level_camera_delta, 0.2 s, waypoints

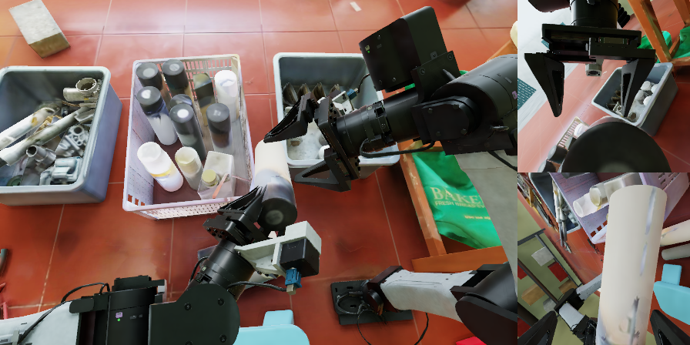R 58 350 174, -78 63 -4, 59 69 -42, 87. L 35 359 111, 52 14 84, 61 63 -48, 46. Camera 717, 4 92 39, 100 -4 0

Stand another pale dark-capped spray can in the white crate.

R518509488499492492501 L463461513495490484455
